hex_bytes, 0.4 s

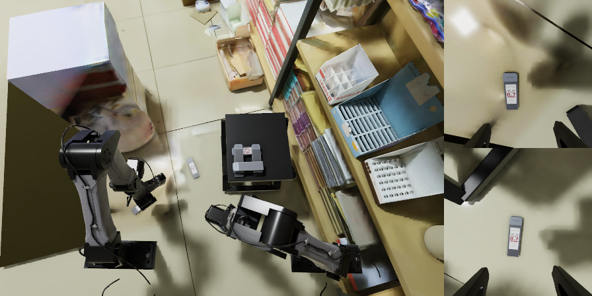R 67 1005 50, 11 98 15, 76 2 -65, 69. L -318 1030 138, -2 100 -5, 65 -3 -76, 70. Camera 1158, 0 94 33, 100 0 0

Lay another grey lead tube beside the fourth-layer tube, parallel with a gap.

6F87419F77D86DD8CC3D863B7D59858129897C73C3
